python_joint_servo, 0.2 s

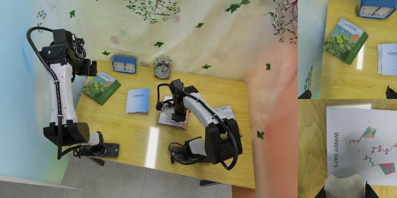R joints 22 72 45 -61 1 -59, 178 -160 79, 4 0 -100, 99 -14 3, 45. L joints 12 78 98 -85 6 11, 274 276 310, 45 1 -89, 1 -100 0, 92. Camera -199 -29 952, 48 2 -88, 5 -100 0
right.servo_j([0.388, 1.261, 0.789, -1.071, 0.014, -1.038])
right.gripper.move(0.045)
left.servo_j([0.218, 1.360, 1.717, -1.482, 0.100, 0.194])
left.gripper.move(0.092)

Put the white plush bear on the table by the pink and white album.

right.servo_j([0.582, 1.190, 0.702, -1.105, 0.010, -0.782])
right.gripper.move(0.041)
